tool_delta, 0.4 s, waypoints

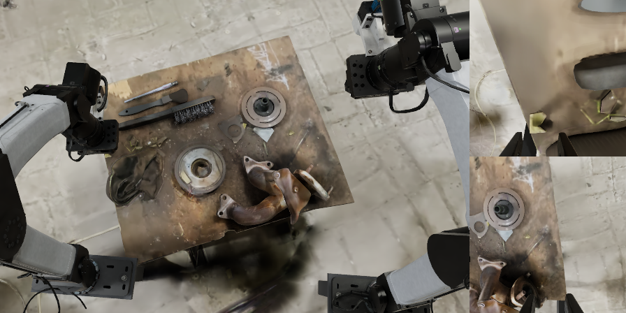R 225 597 318, -13 96 27, 99 9 15, 26. L -286 815 270, 1 100 0, 100 -1 5, 30. Camera 844, 1 96 29, 100 -1 0

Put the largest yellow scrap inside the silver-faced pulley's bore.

R500500500500500500499 L501500524501498503501
